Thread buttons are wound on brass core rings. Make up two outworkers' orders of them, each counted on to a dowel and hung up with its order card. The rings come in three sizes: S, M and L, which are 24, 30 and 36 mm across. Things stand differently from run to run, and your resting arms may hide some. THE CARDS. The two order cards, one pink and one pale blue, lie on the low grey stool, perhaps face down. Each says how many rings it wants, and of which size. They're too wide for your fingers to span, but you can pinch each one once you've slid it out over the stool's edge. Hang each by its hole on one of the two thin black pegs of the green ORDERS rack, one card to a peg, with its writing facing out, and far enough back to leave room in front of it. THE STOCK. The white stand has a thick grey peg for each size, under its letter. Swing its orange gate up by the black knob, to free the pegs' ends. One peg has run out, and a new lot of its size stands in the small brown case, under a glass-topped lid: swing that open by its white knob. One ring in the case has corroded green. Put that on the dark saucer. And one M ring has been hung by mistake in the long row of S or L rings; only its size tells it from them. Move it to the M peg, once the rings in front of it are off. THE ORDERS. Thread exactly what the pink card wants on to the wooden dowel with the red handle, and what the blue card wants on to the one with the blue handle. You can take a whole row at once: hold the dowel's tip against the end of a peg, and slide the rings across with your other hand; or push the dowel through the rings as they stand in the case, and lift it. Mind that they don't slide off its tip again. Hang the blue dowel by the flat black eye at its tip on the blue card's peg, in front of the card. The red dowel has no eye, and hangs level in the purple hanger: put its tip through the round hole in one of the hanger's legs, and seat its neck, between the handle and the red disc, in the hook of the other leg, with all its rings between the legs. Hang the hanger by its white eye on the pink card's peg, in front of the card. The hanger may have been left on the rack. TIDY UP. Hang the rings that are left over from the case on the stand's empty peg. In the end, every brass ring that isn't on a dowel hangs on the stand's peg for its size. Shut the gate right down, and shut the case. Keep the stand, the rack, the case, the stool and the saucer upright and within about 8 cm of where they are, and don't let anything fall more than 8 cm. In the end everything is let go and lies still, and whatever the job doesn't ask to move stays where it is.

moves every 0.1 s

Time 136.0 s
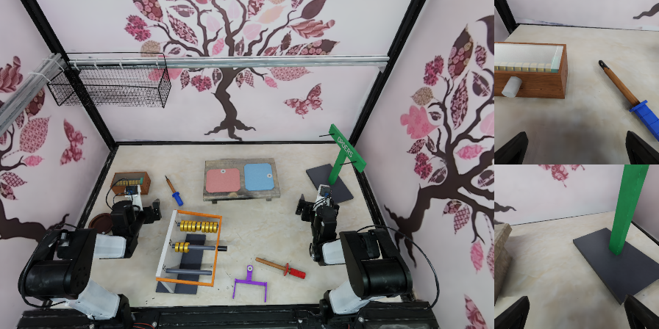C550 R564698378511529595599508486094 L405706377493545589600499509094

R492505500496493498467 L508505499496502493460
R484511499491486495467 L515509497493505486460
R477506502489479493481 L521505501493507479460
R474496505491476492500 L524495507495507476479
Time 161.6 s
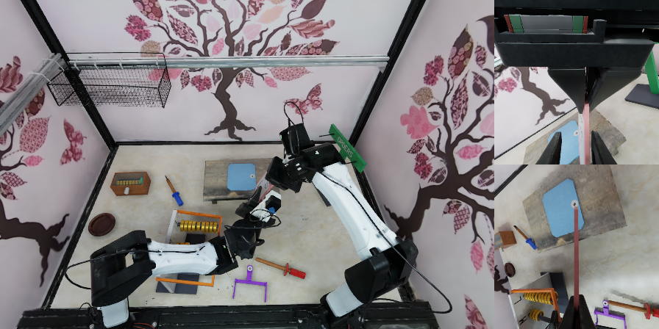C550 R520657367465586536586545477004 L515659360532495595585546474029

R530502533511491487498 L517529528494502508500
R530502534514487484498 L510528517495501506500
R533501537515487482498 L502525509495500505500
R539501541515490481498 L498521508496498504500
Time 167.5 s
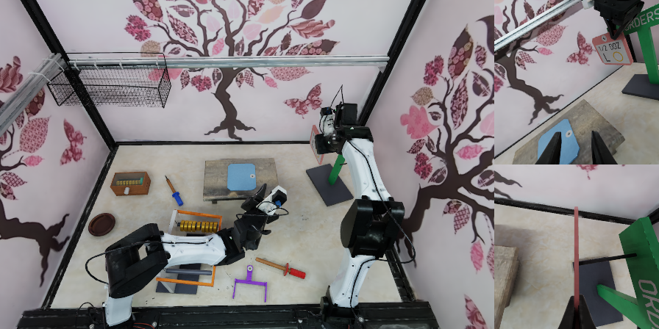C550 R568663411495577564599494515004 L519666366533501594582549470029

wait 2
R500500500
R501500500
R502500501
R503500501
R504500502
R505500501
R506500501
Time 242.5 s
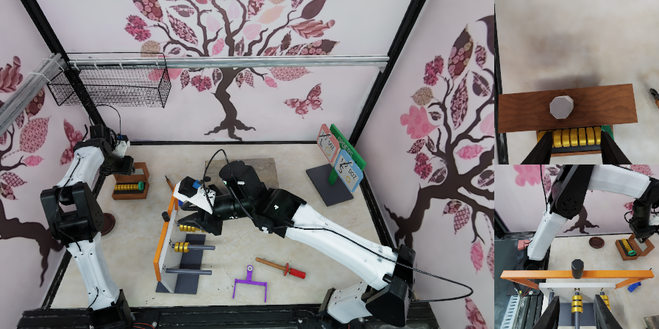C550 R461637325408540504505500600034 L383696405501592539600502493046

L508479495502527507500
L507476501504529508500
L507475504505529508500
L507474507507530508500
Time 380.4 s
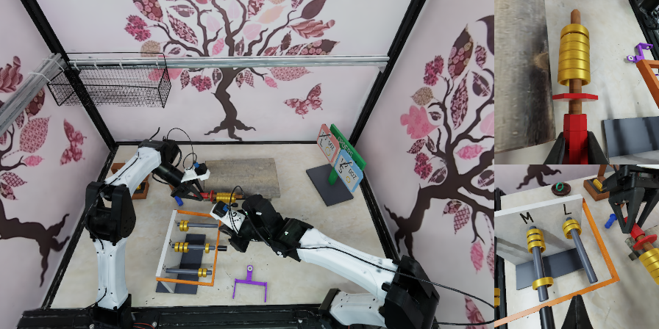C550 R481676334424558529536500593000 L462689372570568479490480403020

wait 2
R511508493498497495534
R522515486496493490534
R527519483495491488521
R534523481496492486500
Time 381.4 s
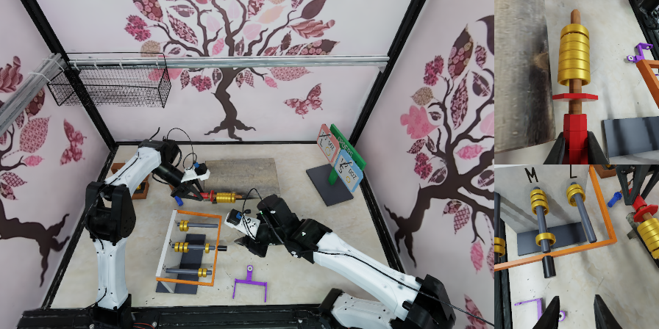C550 R495679329432569524529495596034 L462689372570568479490480403020

R531553466492492482500
R524543474493494485500
R523541473494494486500
R523541472495494486500
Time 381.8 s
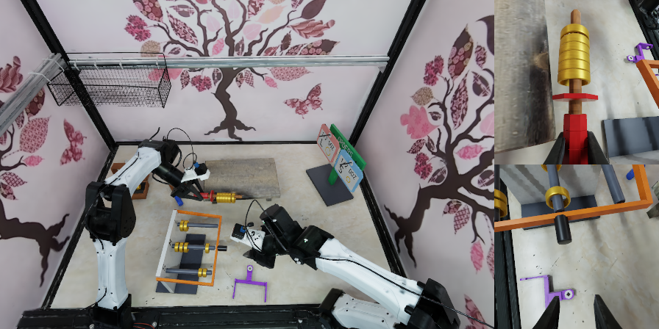C550 R501689322438577518523496597034 L462689372570568479490480403020

R527546468495493484500
R525541473495495485500
R524538476495495486500
R522535478495496487500
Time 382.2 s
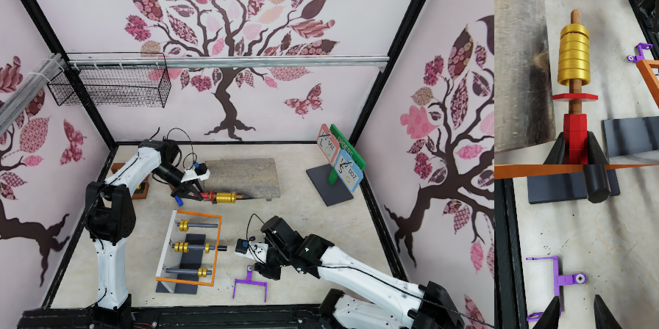C550 R506697316445582513518497598034 L462689372570568479490480403020

R522534478495496487500
R521532479495496488500
R519528482496497489500
R518526484496497489500
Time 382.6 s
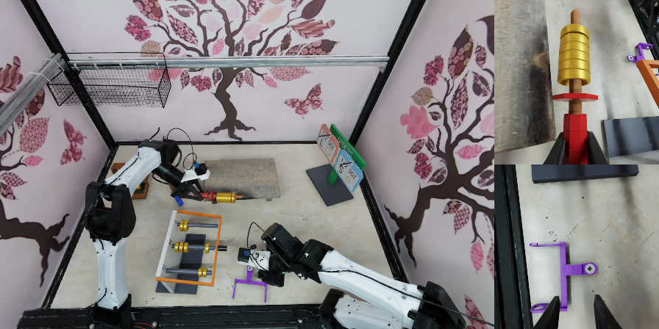C550 R509702312449586510515497599034 L462689372570568479490480403020

R517524485496497490500
R517523486496498490500
R517524485496498490500
R516522486496498491500
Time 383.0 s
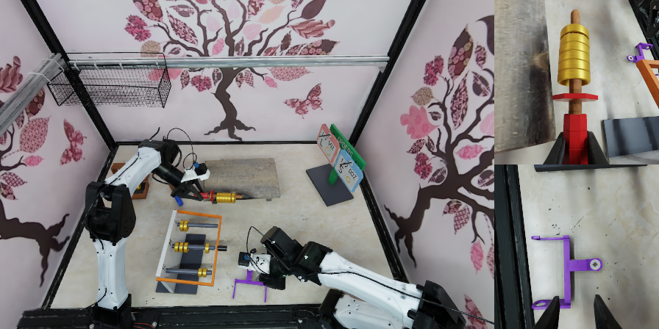C550 R510704311452587509513497599034 L462689372570568479490480403020

R515520486496498492500
R515519487496499492500
R514518488496499492500
R514518489496499492500
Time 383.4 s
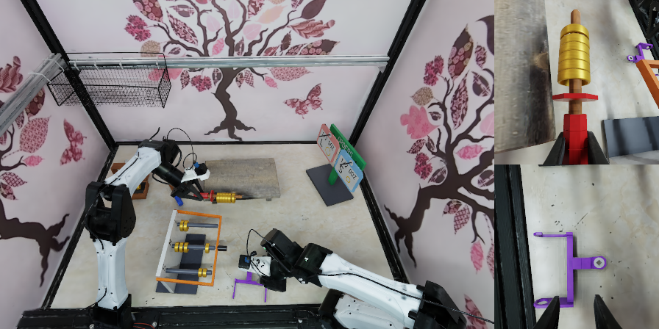C550 R511705310452588509512497599034 L462689372570568479490480403020

R513517490496499493500
R513517490496499493500
R513517490496499493500
R513517490496499493500
R511514491496499494500
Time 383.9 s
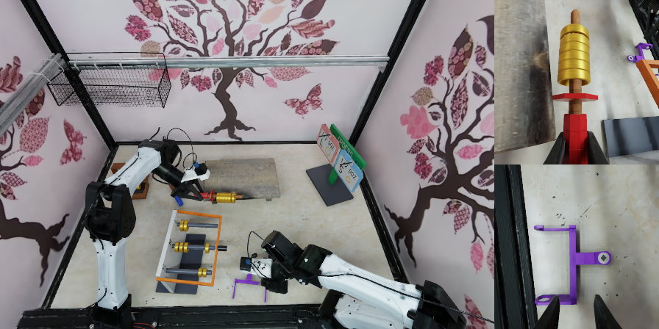C550 R512707308455589507512498599034 L462689372570568479490480403020

R507509494497499495500
R504505497499500497500
R502502499
hold
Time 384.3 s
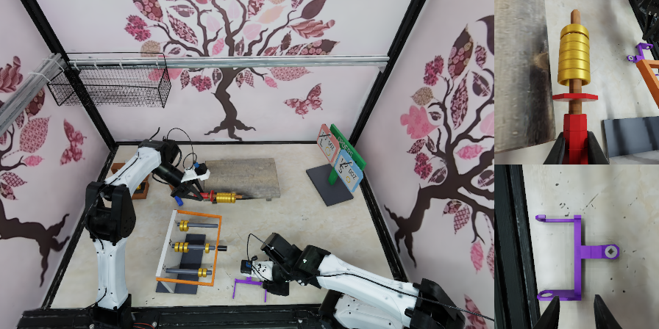C550 R514709307458591505511500599034 L462689372570568479490480403020

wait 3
R494503503501501502500
R489507506502501504500
R486514506501501503500
R485515506501501503500
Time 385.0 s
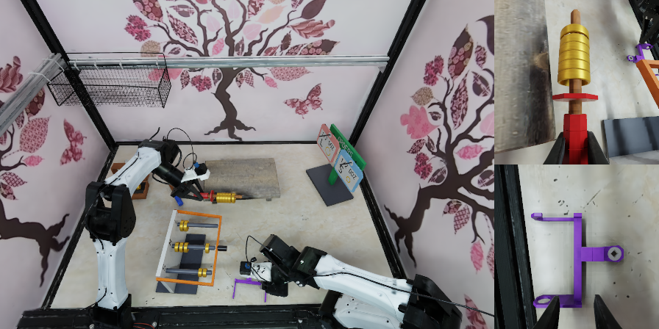C550 R513713307459591504511500599034 L462689372570568479490480403020

R486510506502501504500
R487507506502501504500
R488505506502501504500
R489507505501501503500
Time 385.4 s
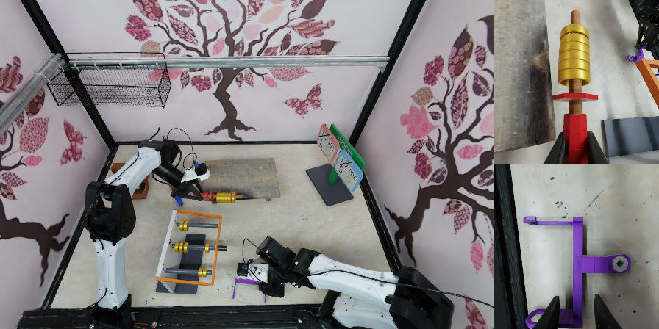C550 R511716307459591505510500599034 L462689372570568479490480403020

R490507504501501503500
R491506503
R492505503501501502500
R494504502500501501500
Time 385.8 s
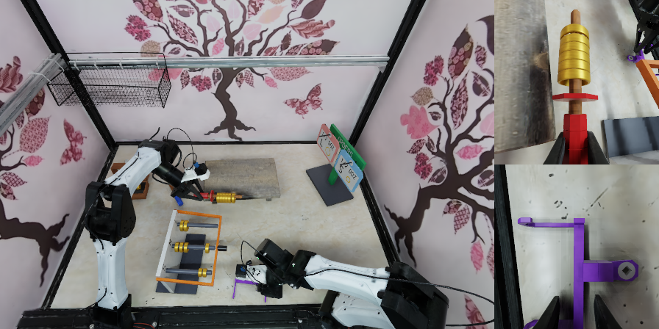C550 R510719307458591504510500599034 L462689372570568479490480403020

R496503502
R496501502
R496500502
R496500502
R496500502
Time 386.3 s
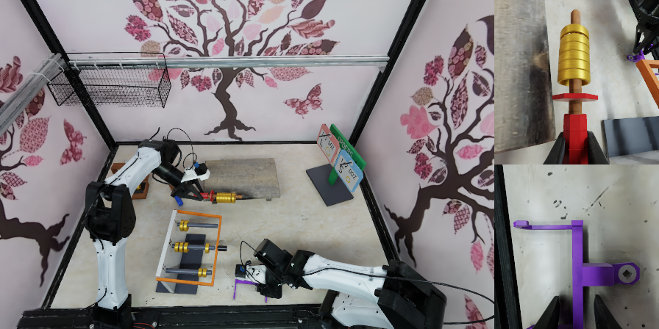C550 R510719307459591504510500599034 L462689372570568479490480403020

R496500502
R497500501
R498499501
hold
